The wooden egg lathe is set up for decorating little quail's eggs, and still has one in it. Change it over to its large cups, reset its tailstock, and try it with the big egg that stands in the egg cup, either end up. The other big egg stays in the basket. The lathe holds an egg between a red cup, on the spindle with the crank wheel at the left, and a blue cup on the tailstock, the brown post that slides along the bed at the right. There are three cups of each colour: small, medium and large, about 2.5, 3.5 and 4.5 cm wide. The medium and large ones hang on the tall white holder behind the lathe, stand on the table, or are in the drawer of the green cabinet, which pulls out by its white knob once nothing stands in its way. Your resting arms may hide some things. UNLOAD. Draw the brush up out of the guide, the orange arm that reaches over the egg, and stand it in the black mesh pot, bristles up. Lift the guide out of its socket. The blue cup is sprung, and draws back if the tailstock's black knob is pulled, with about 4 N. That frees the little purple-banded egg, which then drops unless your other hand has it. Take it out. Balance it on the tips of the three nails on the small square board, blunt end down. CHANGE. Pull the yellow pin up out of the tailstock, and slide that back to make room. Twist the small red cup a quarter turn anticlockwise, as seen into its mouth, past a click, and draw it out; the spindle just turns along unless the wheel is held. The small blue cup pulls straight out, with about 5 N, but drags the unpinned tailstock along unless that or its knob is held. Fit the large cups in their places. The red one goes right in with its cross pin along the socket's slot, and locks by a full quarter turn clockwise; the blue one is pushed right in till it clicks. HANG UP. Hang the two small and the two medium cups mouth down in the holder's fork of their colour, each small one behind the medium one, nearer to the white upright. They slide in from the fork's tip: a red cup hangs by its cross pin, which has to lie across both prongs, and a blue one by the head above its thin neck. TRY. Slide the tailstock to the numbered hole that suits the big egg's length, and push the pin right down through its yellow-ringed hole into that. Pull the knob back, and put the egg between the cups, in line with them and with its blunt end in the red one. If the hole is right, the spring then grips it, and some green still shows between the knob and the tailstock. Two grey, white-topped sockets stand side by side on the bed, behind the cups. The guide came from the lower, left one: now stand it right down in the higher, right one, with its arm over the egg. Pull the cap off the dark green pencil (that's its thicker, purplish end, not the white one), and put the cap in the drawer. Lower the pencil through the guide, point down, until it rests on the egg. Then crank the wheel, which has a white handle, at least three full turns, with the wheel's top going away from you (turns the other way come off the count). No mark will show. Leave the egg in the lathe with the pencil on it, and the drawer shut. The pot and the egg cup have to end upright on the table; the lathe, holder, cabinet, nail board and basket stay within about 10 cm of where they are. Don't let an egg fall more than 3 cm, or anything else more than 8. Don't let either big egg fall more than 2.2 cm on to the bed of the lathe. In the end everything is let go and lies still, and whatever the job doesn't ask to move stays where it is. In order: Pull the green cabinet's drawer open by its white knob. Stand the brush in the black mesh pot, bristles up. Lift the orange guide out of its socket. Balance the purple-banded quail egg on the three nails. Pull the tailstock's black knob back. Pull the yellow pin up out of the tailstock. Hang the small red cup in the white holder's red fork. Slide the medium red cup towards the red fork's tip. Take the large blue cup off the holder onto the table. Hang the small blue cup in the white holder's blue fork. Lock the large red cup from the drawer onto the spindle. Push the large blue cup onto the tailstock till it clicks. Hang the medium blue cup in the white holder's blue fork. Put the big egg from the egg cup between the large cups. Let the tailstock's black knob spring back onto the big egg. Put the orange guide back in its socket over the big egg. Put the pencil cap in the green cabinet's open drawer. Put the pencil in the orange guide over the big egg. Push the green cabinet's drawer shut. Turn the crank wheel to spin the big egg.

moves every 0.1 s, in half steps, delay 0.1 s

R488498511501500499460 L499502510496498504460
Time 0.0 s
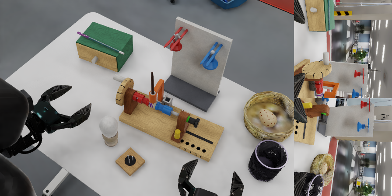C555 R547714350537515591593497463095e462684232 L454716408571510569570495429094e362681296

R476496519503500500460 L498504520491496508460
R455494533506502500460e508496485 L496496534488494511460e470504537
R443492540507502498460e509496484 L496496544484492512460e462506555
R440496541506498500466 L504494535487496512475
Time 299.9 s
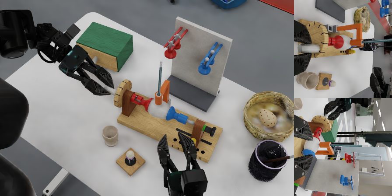C555 R516702362484510598599501516031e536651228 L472717408576552461454500411018e361646388

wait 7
L505492515
L513484528
L520486541
L523496547
L520514541
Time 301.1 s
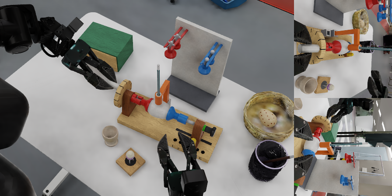C555 R516702362484510598599501516031e536651228 L476715414576552460453500412018e365647389

L516524536
L512534526
L507542519
L500546506
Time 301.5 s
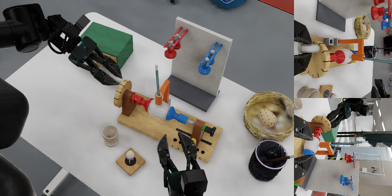C555 R516702362484510598599501516031e536651228 L478720419576552461454501411018e373651389

L497548497
L490544484
L486540474
L481526467
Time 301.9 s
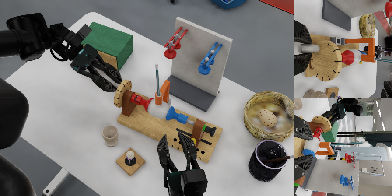C555 R516702362484510598599501516031e536651228 L477729417576552461454500411018e375654388

L478516462
L478502459
L479490460
L482478466
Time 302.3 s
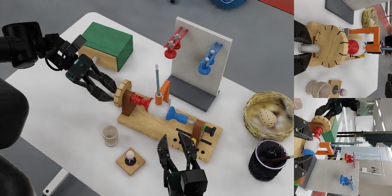C555 R516702362484510598599501516031e536651228 L473730410576553461454500411018e368653386

L483468471e451484495
L489460482e459482496
L495456490
L500456503
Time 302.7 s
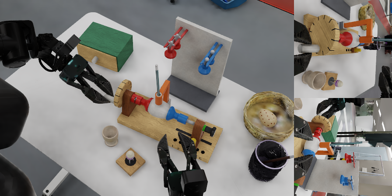C555 R516702362484510598599501516031e536651228 L471723405575552461454500411018e361650386

L505454512
L512460526
L516464536
L520480541
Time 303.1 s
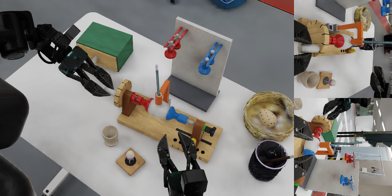C555 R516702362484510598599501516031e536651228 L473716410575552460453500412018e362648388

L521492545
L520508544
L518520540
L513532530
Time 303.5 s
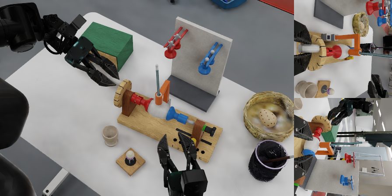C555 R516702362484510598599501516031e536651228 L477716417576552460453500411018e369649389

L510540522
L502544510
L497546500
L492544488
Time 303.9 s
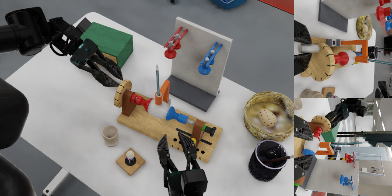C555 R516702362484510598599501516031e536651228 L479724420576552461454501411018e375653388

L487542478
L481532467
L478524462
L486510474
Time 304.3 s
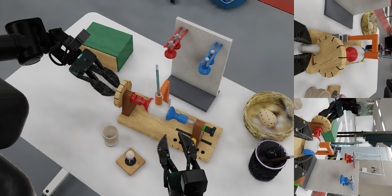C555 R516702362484510598599501516031e536651228 L475731414576552461454500411018e373655386

L487500478
L486496477
L487494475e465500491
L492494485e478502491
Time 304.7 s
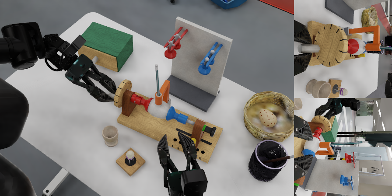C555 R516702362484510598599501516031e536651228 L474730410575553461454500411018e368655385

L490484484
L486474477
L490480484
L497492495
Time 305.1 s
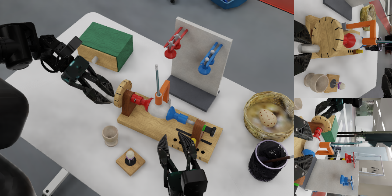C555 R516702362484510598599501516031e536651228 L472727406576552461454500411018e363654385

hold
hold
L496482496
L494464492
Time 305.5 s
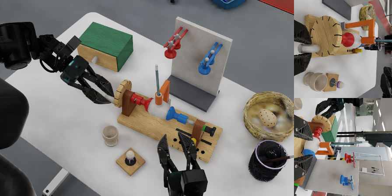C555 R516702362484510598599501516031e536651228 L472726406575552461454500411018e362652385

L499456501
L504456511
L510460522
L515462532
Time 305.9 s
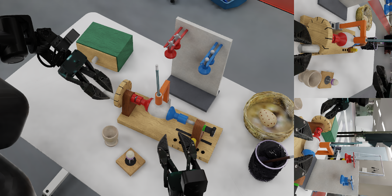C555 R516702362484510598599501516031e536651228 L472718407575552460453499412018e360649386

L520476541
L521488545
L520504544
L518516540
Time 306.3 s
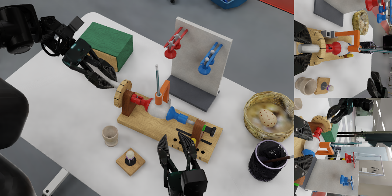C555 R516702362484510598599501516031e536651228 L476715415576552460453500411018e367650388

L516530533
L512538526
L505544512
L499546504
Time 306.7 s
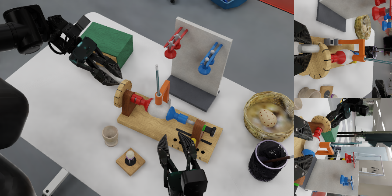C555 R516702362484510598599501516031e536651228 L478721419576552461454501411018e374653388

L494546492
L489544482
L484536470
L479530463
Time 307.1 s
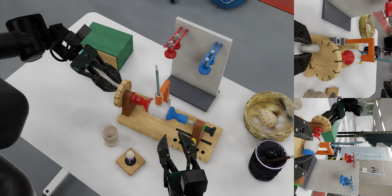C555 R516702362484510598599501516031e536651228 L477729417576552461454501411018e375656386

L478512459
L478500459
L481484462e448494489
L482474466e450488490
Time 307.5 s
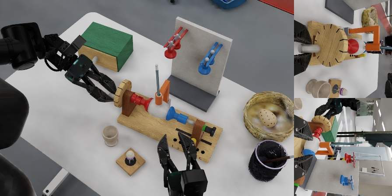C555 R516702362484510598599501516031e536651228 L473729408575553461454500411018e366655384

L486464477
L490458484
L497456497
L502456507
